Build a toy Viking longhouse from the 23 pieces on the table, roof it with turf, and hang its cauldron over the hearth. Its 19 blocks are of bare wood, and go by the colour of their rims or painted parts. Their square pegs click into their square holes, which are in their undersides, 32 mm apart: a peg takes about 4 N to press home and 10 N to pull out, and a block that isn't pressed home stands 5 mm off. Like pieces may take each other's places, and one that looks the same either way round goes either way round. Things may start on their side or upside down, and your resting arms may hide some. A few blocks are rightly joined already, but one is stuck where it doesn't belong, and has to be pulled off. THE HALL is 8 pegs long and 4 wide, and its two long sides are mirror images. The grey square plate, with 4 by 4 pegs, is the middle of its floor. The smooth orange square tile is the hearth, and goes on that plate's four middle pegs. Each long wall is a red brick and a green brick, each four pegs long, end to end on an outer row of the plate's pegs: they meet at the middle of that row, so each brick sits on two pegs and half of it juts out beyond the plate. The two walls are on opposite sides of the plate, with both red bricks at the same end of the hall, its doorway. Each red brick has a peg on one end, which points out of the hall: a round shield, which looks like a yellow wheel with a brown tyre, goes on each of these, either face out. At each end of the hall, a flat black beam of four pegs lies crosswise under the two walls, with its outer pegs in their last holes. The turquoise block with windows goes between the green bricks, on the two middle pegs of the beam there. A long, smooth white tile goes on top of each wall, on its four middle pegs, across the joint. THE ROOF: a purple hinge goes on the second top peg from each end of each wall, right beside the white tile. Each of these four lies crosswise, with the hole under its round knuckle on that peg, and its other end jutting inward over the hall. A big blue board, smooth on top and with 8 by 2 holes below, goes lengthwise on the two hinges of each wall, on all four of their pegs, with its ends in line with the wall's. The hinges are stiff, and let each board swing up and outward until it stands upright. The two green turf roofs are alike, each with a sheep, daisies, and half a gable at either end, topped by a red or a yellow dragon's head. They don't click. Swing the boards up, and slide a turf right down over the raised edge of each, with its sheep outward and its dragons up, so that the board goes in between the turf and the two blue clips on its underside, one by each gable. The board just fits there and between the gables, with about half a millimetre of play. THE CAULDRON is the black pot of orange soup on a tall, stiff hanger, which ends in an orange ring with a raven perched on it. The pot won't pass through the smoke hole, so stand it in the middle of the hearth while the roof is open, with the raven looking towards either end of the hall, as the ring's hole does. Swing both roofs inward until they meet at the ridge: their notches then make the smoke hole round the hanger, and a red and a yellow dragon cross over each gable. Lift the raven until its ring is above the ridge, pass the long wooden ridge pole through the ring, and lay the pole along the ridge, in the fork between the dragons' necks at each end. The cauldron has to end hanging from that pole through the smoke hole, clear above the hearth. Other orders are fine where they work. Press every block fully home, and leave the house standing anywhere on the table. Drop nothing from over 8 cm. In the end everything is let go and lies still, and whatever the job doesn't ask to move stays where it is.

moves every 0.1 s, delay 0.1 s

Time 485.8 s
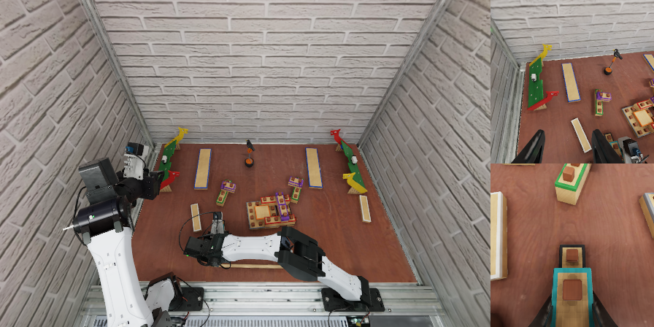C551 R476720341499571571600499503031 L434635353516550585598500481044

R542588461471497478490
R539583464473498479490
R533570469477498482490
R527558475481498486490
R521546481485499489490
R514532487490499492490
R508520492493499495490
R502507498497500499490
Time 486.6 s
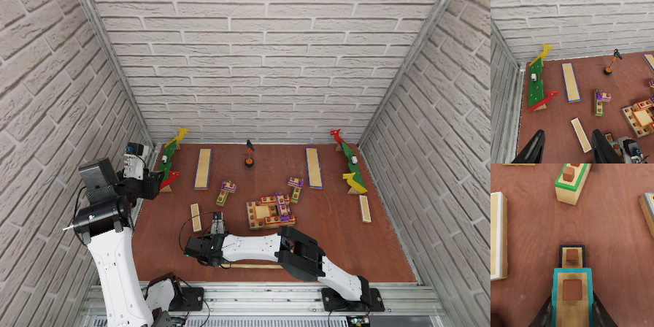C551 R476720341498571571600499503031 L434635353516550585598500481044

R500503500499500500490
R498500501499500501490
R499500501499500500515
R499500501499500500515
R499500500499500500514
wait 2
